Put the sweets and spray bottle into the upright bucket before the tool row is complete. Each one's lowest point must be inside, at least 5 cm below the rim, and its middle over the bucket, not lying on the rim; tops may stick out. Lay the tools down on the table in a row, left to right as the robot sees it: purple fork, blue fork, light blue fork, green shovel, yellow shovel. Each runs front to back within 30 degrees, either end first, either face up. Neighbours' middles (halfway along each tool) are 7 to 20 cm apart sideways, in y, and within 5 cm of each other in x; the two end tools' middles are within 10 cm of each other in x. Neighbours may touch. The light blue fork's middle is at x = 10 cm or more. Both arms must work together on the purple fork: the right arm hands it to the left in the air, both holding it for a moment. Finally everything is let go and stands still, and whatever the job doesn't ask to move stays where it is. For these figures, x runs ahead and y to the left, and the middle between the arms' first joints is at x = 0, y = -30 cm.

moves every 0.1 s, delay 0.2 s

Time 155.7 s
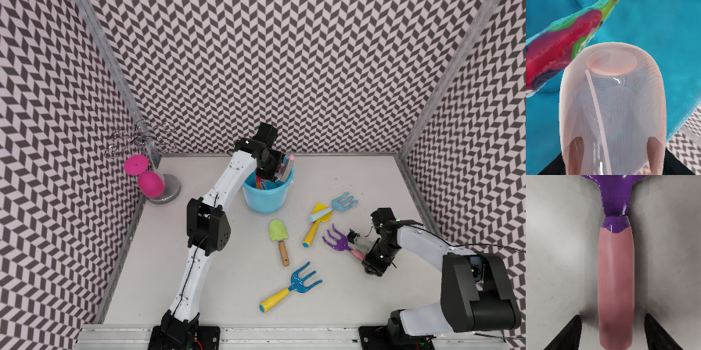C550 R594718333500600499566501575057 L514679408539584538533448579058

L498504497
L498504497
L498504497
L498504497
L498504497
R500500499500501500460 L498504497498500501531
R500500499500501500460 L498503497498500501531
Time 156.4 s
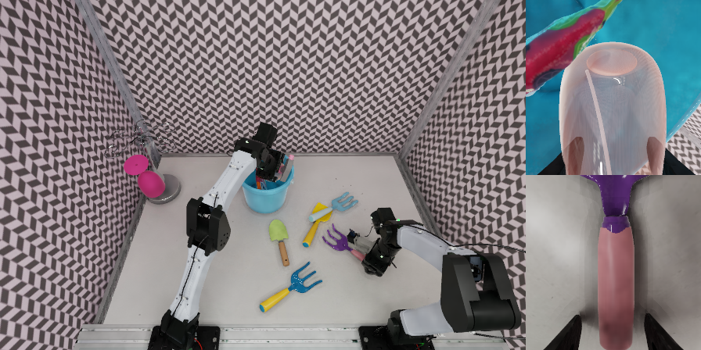C550 R594718333500600499566501575057 L514679408539584538533448579058

R500499500500500500462 L498503498498500501526
R500499500500500500474 L499502498
R500499500500501500474
R500499500500501500474
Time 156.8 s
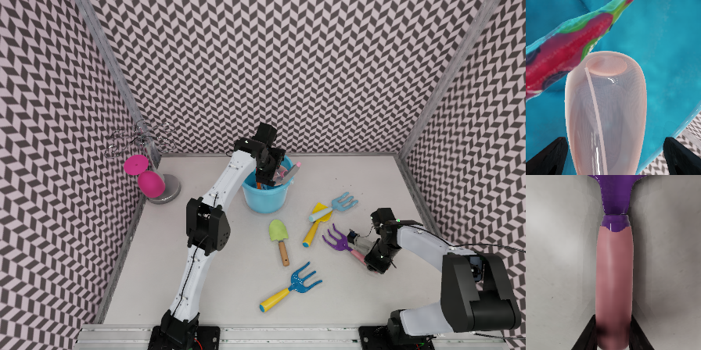C550 R594718333500600499566501575027 L514679407539584537533450580088

L499490497501501500500
L497479495503501499500
L493467491504500498500
L489456487505500498500
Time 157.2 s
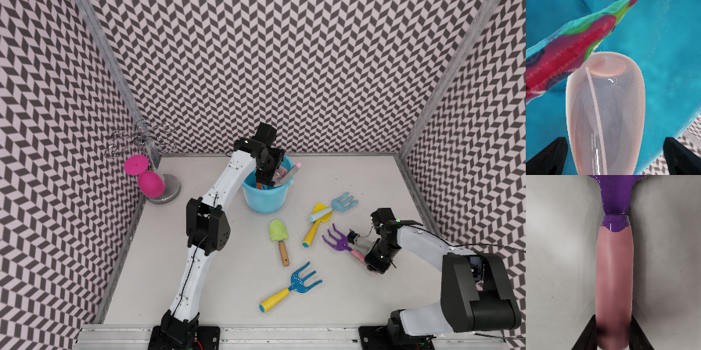C550 R594718333500600499566501575027 L513679407539585537533450581088

L485445483507500497500
L484439481507501497500
L489440478508504496500
L494444477509508495500
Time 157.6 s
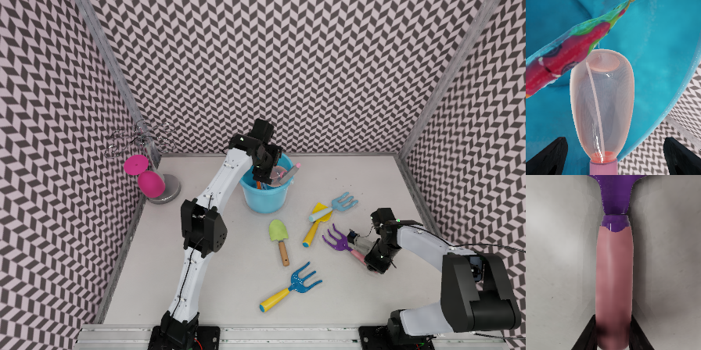C550 R594718333500600499566501575027 L510671405539583539531448579088

L498456479508509496500
R497485500500501502490 L500467481508509497477
R494470500499501505490 L501478485507508497477
R491456501499502508490 L501485487507508497488
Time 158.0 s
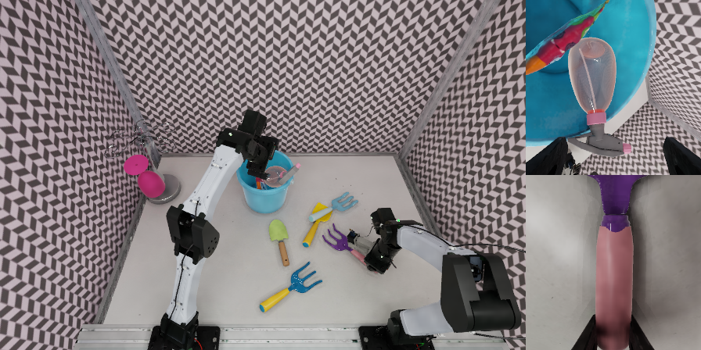C550 R594718333500600498566501575027 L508657400544579543531442575083

R491462503500501508490 L502484492508507497500
R484465498498502512490 L502479492511507495500
R476467492494503515490 L503475491513508494500
R472465494495503517490 L503474489513509494500
